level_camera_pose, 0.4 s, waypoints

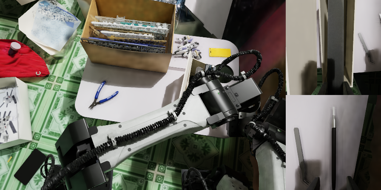R 291 678 140, -1 91 42, 100 0 2, 35. L 138 578 160, 5 95 32, 97 4 -26, 20. Camera 729, -2 95 32, 100 2 0
R573670285499591542600500502035 L535645290505595532597504474020

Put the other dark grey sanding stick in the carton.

R574674286499591541600500502035 L535647290502599517596503471010
